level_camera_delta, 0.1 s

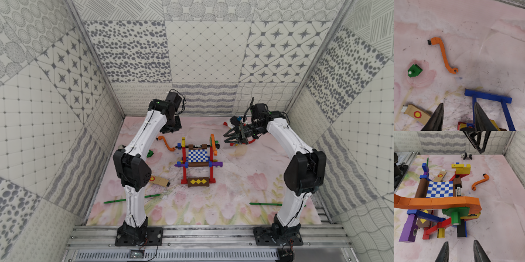R 148 649 492, -87 49 -1, -2 -1 100, 30. L -130 660 554, -5 93 37, 97 -4 23, 38. Camera 881, 0 77 64, 100 0 0

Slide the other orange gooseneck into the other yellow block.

R499499500500499500501 L487533526499492499501
